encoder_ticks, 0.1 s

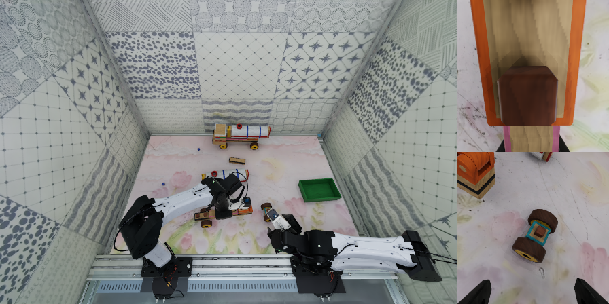R joints 78 46 25 -43 41 29, 142 -151 99, 70 20 -68, 53 -80 30, 75. L joints -49 91 64 -53 4 34, 194 61 86, 3 -19 -98, -99 -11 0, 31. Camera -112 59 894, 63 -1 -78, -1 -100 0
2938,2577,2337,1558,2514,2373,75,1490,3082,2771,1446,2089,2430,31

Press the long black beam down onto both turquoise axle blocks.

2993,2588,2339,1518,2572,2312,76,1472,3113,2812,1436,2086,2411,0
